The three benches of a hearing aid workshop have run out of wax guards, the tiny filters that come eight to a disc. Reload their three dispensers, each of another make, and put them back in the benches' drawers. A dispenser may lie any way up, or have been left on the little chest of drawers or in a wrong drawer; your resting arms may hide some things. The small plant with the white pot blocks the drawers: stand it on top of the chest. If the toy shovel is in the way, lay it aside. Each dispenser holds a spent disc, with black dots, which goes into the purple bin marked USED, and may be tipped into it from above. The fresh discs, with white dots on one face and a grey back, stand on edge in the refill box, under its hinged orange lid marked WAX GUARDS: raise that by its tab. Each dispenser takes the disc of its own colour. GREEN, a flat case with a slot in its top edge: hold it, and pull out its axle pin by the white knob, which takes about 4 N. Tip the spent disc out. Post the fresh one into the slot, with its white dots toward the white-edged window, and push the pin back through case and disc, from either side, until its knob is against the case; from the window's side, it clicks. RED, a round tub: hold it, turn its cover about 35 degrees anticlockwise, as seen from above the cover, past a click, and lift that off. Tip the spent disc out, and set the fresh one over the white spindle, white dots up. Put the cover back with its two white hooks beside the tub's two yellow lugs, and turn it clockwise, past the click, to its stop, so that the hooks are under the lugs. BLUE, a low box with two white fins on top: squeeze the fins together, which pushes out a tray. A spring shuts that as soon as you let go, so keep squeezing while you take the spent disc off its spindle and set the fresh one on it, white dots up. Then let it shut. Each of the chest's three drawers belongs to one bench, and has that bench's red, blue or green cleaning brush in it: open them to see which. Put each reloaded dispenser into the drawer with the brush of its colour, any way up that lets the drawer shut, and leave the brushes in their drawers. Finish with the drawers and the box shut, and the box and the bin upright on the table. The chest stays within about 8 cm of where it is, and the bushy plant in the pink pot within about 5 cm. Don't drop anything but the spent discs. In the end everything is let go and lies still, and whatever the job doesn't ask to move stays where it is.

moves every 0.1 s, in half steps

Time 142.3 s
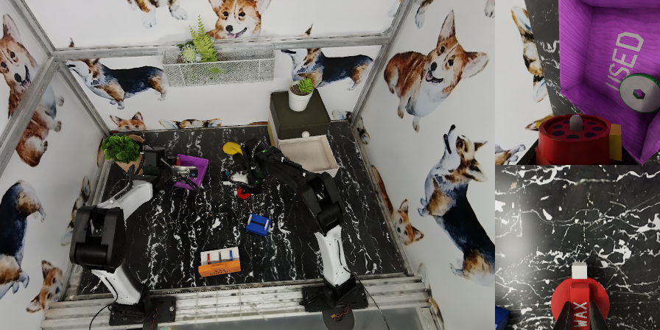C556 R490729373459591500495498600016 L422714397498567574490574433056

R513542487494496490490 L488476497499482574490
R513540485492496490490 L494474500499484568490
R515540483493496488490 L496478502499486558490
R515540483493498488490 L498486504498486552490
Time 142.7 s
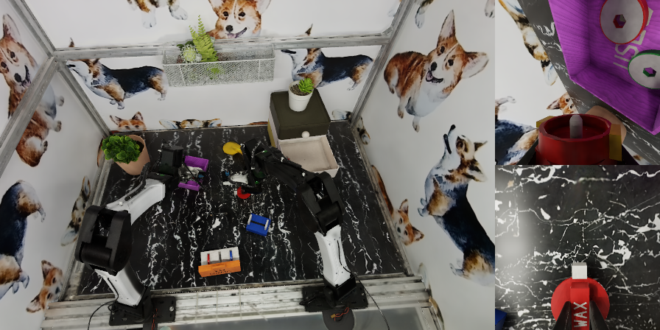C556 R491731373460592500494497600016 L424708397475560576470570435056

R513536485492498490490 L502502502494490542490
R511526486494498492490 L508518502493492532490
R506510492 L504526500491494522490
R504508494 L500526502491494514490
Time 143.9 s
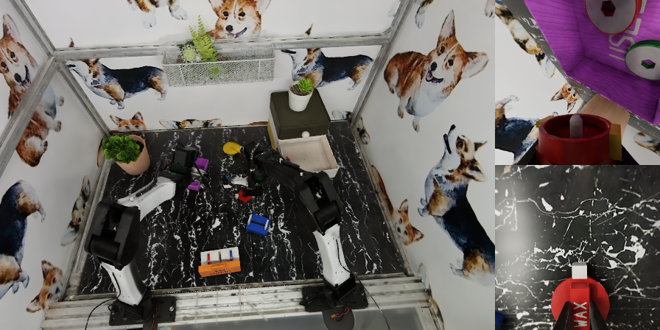C556 R491733372462593498493499600016 L425710397462557573461561431056

R502504496
R502504496
R502506496
R502504496
R502504496
R505506488494498498530 L502486506509504468490
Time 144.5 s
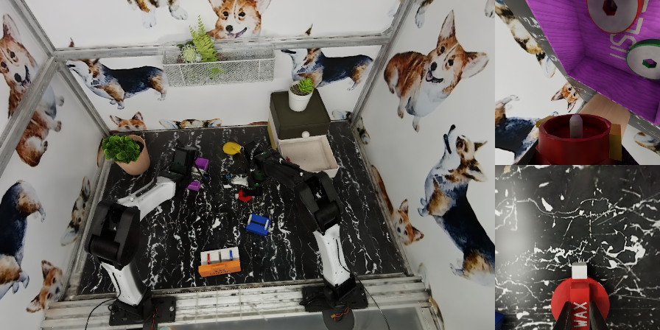C556 R492734372463593498493499600019 L425710397463558573462562431056

R509508480492498496530 L502474510517510437490
R515466489494502498521 L504464508526506417490
R520418505502506502500 L504450500536500410490
R518406499500516500500 L516438493544492408490
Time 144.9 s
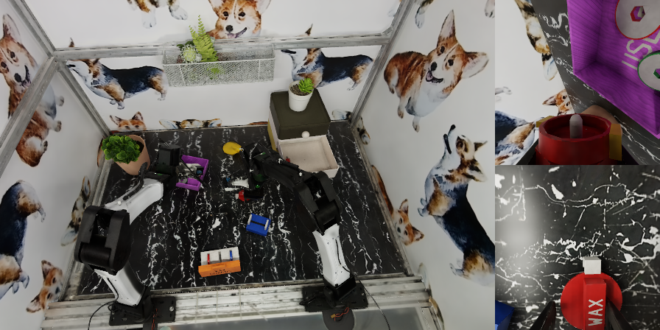C556 R494734369468594494493504600044 L422708397479560577486576437056

R506396502504526504500 L525436487548488406490
R483400483504548502500 L519432483550486402490
R468408465502566500500 L509424482553482400490
R455428424494582492500 L505414482555484398490
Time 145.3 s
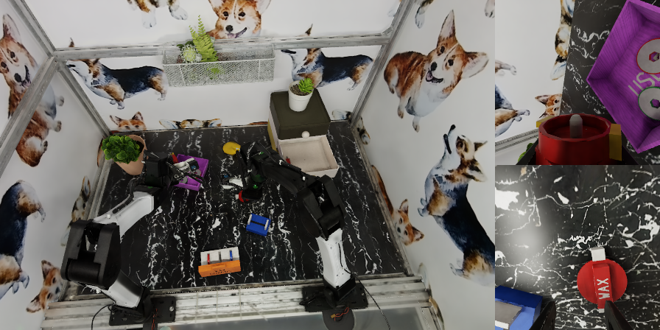C556 R493727363473596497511506599044 L422703393493550586527584453056

R457448398487596483500 L509406482557486398490
R455458396485608481493 L511400478557492396490
R452460400487614479493 L511398474557498396490
R450452400489618481492 L509396472555504396490
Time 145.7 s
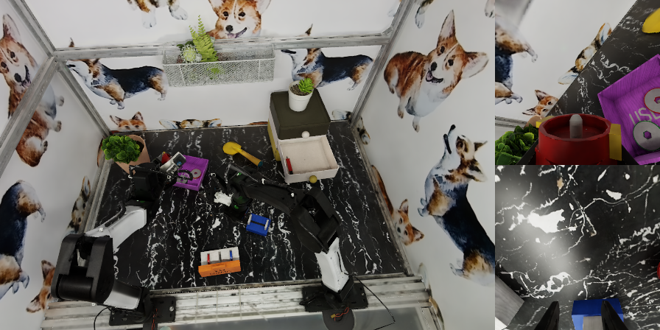C556 R484727342489599497551508586037 L421695389503532595568569475056

R449444396491618482495 L511394470553508396490
R441438393493616484493 L514396467551514398490
R437440393493616484500 L516398463549518400490
R435456395491606484495 L512400458546524406490
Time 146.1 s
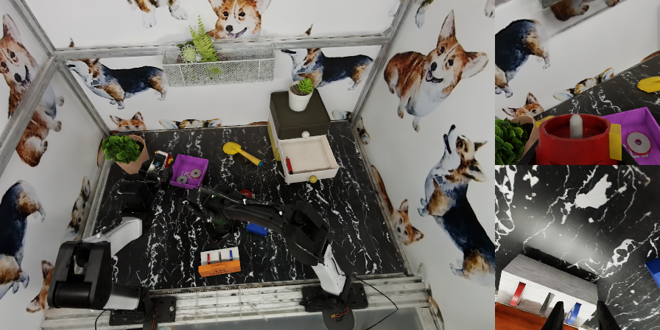C556 R473721322499600495584504554029 L420687386512511599593534485056

R437466397489598483500 L510402456544526412490
R443470423492578490500 L506408458539526424490
R450468444494562496500 L506420458535526435490
R471470473496544502500 L504440464528522451490
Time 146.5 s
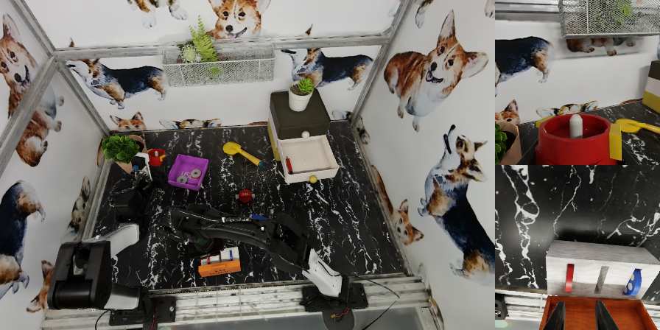C556 R464720308505600493596497526028 L419678382519490598598500481056

R484472493496530504500 L503464470520518463490
R494474502498520506500 L505480476513514479490
R492474504498514508500 L507490482509512488490
R488476505498512510500 L507494484506510496490
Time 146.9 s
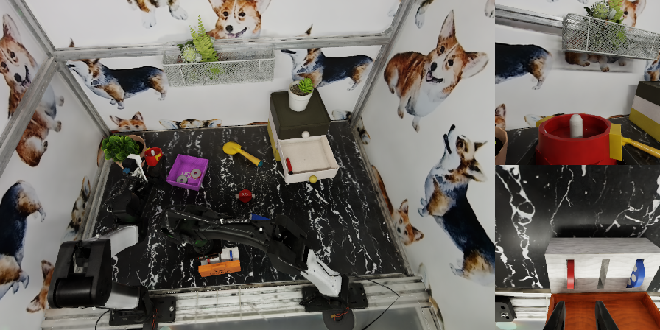C556 R464720308507599492598495520028 L418675380521483596597489477056

R488474505498510510500 L507496486506508498490
R488476505498508510500 L505500486506506500490
R492478504500504508500 L505500486504506502490
R496484502 L505500488
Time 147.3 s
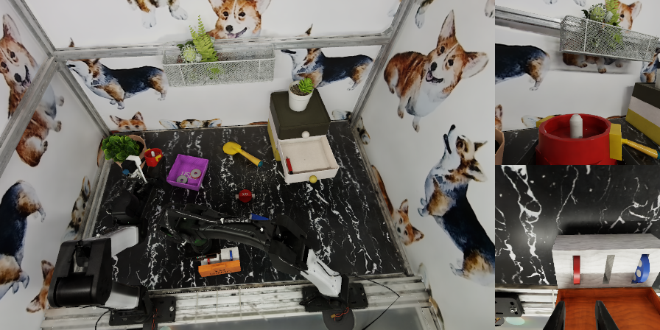C556 R462719307504600491599497517028 L419675379523481596596488475056

R498488504 L502498492
R500488504 L502494494
R500488504 L500494496
R500490502 L500496498
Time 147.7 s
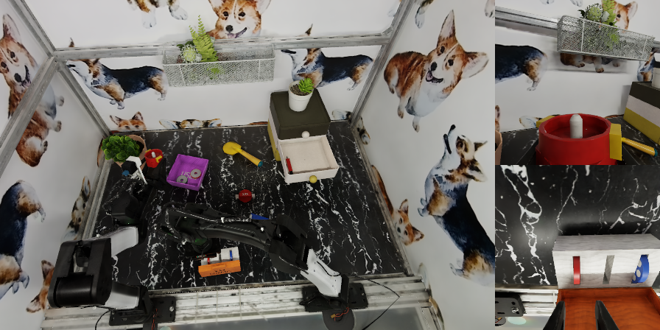C556 R462718307504600491599498516028 L419675379524481595596488473056

R500490500 L498496498
R500492500 L498496498
L498496500
L500496500
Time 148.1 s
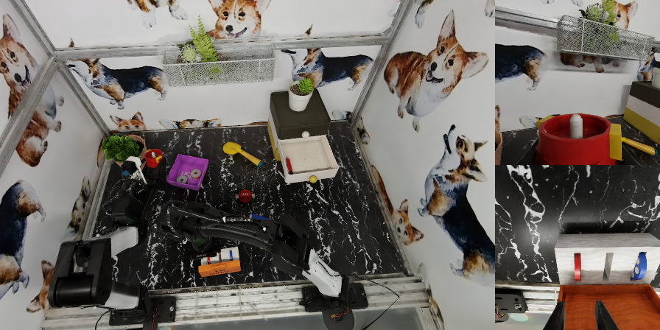C556 R462717308502600491599499516028 L419675379524481595596488473056

L500496500
L500496500
hold
hold
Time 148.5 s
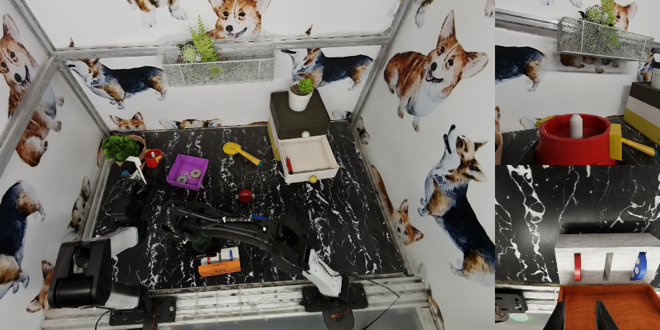C556 R462717308502600491599499516028 L419675379524481595596488473056

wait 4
R490518502502500504500
R480534505502500508500
R482548505502500506500
R486550505502500506500
